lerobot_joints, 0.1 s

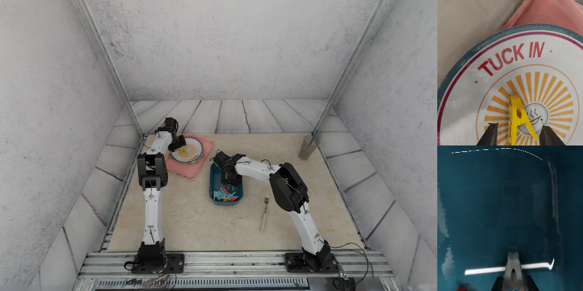R joints 44 130 101 -52 9 48, 358 -1 27, 22 -2 -98, -10 -99 -1, 18. L joints 1 146 130 -50 7 -19, 588 287 59, 42 -13 -90, 26 -93 26, 34. Camera -139 59 879, 67 0 -74, 0 -100 -1
{"right_j1.pos": 44.1, "right_j2.pos": 130.4, "right_j3.pos": 100.7, "right_j4.pos": -52.1, "right_j5.pos": 9.2, "right_j6.pos": 48.3, "right_grip.pos": 19, "left_j1.pos": 0.5, "left_j2.pos": 145.5, "left_j3.pos": 129.8, "left_j4.pos": -49.7, "left_j5.pos": 7.4, "left_j6.pos": -19.4, "left_grip.pos": 37}

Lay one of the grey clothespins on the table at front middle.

{"right_j1.pos": 44.5, "right_j2.pos": 127.4, "right_j3.pos": 106.2, "right_j4.pos": -61.6, "right_j5.pos": 9.3, "right_j6.pos": 48.9, "right_grip.pos": 11, "left_j1.pos": 0.6, "left_j2.pos": 146.2, "left_j3.pos": 140.8, "left_j4.pos": -60.0, "left_j5.pos": 7.7, "left_j6.pos": -19.4, "left_grip.pos": 37}
